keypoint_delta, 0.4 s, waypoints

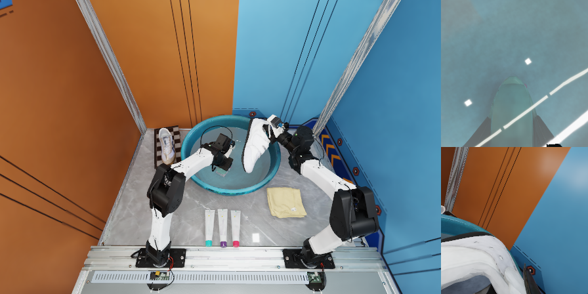R 198 555 599, -60 -6 79, 73 -44 52, 22. L 27 796 541, 29 89 36, 82 -4 -57, 43. Camera 882, 0 77 64, 100 0 0

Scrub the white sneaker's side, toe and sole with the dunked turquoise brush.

R502495501516484511484502488 L504524503459504524530500475
